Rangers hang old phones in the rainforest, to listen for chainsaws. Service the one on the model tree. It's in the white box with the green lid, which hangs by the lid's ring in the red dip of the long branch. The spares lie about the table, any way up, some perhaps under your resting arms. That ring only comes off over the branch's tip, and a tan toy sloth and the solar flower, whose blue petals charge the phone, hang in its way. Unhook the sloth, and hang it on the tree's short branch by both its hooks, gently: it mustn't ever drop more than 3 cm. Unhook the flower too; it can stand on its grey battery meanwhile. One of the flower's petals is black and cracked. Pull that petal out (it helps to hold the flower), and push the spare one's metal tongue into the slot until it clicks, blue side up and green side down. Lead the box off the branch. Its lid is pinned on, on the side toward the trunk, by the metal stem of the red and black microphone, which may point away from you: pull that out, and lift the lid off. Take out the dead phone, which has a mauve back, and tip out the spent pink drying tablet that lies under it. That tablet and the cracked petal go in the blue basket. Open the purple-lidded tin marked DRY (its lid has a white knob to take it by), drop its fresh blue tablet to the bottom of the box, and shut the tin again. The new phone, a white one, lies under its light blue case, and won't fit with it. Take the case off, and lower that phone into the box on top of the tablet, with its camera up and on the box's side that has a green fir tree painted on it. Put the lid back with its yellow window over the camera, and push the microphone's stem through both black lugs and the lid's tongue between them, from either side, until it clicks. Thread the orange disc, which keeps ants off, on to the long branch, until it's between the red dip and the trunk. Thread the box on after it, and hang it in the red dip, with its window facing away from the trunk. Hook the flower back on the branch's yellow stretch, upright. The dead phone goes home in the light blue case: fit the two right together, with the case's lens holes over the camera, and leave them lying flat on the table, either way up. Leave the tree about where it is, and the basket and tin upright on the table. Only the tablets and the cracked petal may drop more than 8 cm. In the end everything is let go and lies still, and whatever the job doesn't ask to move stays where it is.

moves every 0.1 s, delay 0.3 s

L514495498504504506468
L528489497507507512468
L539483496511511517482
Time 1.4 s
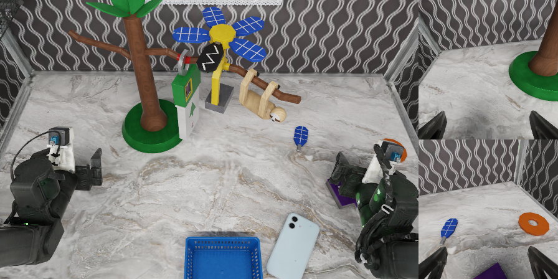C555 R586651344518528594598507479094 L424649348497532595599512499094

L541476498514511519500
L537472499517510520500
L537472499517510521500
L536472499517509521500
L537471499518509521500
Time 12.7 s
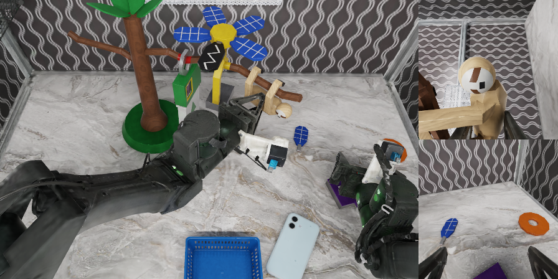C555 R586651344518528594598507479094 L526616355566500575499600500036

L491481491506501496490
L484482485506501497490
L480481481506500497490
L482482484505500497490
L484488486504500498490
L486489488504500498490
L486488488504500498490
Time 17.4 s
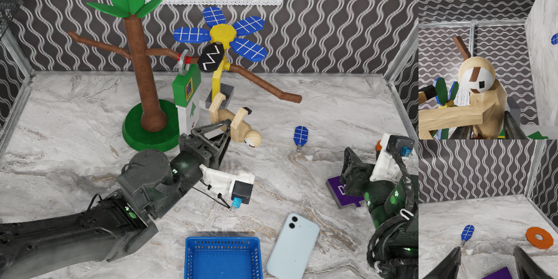C555 R579635340504521598600507494062 L508614335566496575501600504036

R470473489497483497500 L461507485498497501490
R475474491499485498500 L469506490498497501490
R475474490499485498500 L469506503497497502490
R475477489497484498500 L469509512496497502490
R472470488498483497500 L463514518495496503490
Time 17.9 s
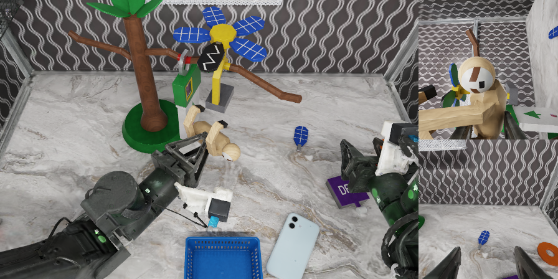C555 R571622337488518598599504511062 L497611328564494577502600506036

R476471490500485498500 L472514512495498503490
R474472490500484498500 L475513512495500502490
R473475491498484498500 L474511513495500501490
R469470492498482498500 L467512518494498501490
R474473493499484498500 L475511513494499501490
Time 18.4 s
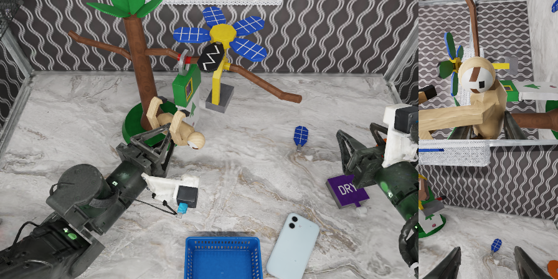C555 R564609334473517595596502527062 L483612333556496582500600505036

R473478498499484498500 L477510513495500501490
R471483501497483498500 L475509514495501500490
R467480505497482498500 L468509519495499500490
R473480503498484498500 L476508517495500500490
R473480505499484498500 L480509518495501500490
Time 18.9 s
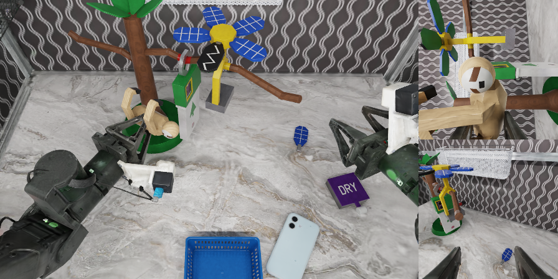C555 R555598333458516589590500543062 L470614340551500586498600501036

R471482509498483498500 L479507522495501500490
R467482513497482498500 L471504527496499500490
R472487509497485498500 L477502523497499500490
R475488506498486498500 L479503522497500500490
R477489505498486499500 L478504524496500500490
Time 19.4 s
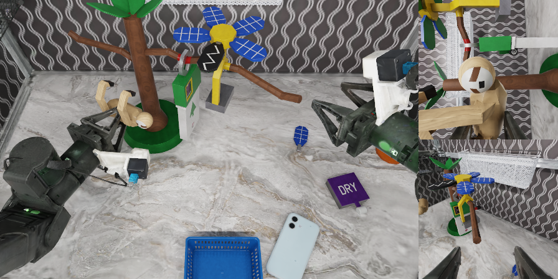C555 R545590339443519580581499559062 L456617347546504589497600497036

R476487509497486499500 L471505529496498501490
R480491506497488499500 L476505524496499501490
R482494502497489499500 L477506524496499501490
R484495500498490499500 L476507525496499501490
R484494501498491499500 L470507530496498501490
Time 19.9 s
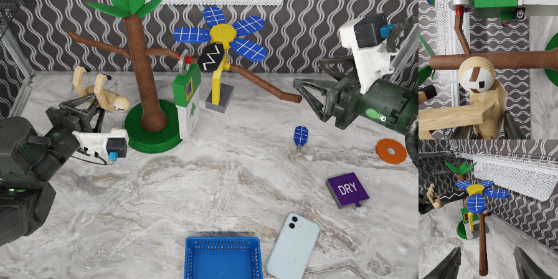C555 R537585345432522570572499570062 L444617357539506592497600494036

R487495500498492499500 L475507525496499501490
R490498498498494499500 L482507527496500501490
R493500496498495500500 L489507529496501501490
R494501495498496500500 L491507529497501501490
R495501496498496500500 L496508526497500500490
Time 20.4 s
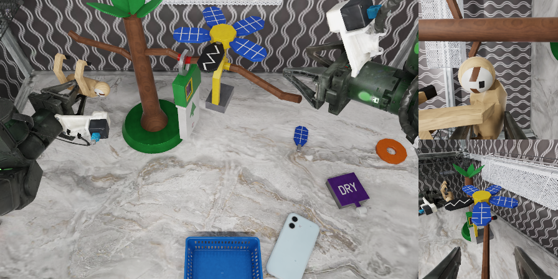C555 R533583348427523564566499575062 L432618366534509594497600492036

R495501496498497500500 L500508522497501500490
R495500496499497500500 L503506520
R496500497 L504505518
R498499498 L505506515
L505507514
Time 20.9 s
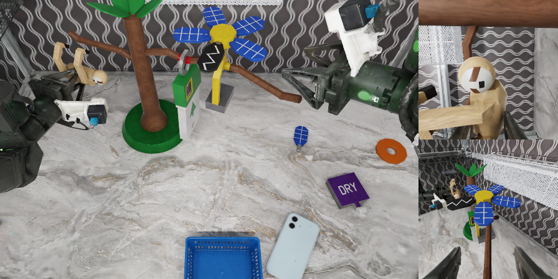C555 R532583347426524563564500576062 L430619375533510594496599491036

L506507514
L505507514
L505506514
L504506512
L503507509
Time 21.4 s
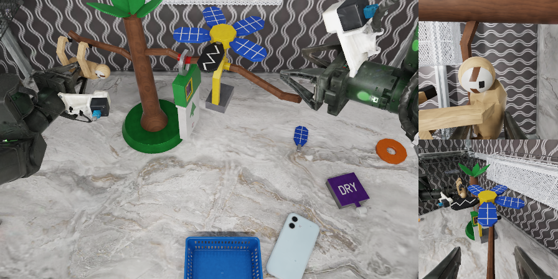C555 R531583346424524561563500578062 L430618379533510594496599491036

L502507507
L502507506
L502507506
L502507506
L502506505
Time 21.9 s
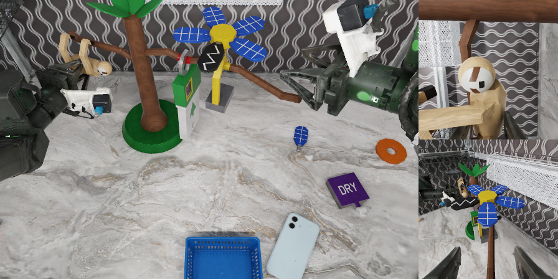C555 R531583346424524561563500578062 L431618381533510594496599491036

L502504502
L501501501
hold
hold
hold
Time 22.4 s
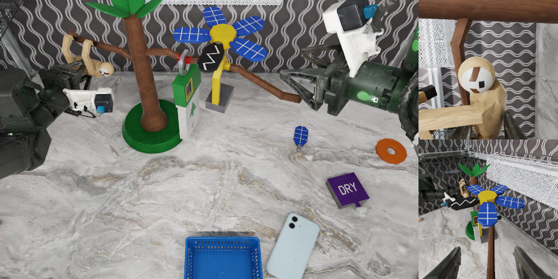C555 R531583346424524561563500578062 L431620382534512593496599488036

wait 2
L502500504
L504501508
L506501511
L506502512
L505502511
L504502512
